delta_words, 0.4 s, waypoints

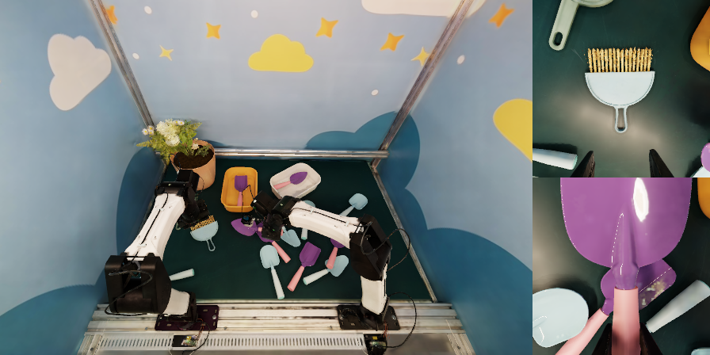R 35 786 398, -15 96 22, 18 -19 97, 22. L -233 724 402, 0 98 19, 87 -10 48, 43. Camera 872, 2 76 65, 100 -3 0

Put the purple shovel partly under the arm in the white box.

R right 90 up 37 away 143 tipaway 10 ccw 21 tipright 1 close 15 L right 0 tipaway 0 open 2
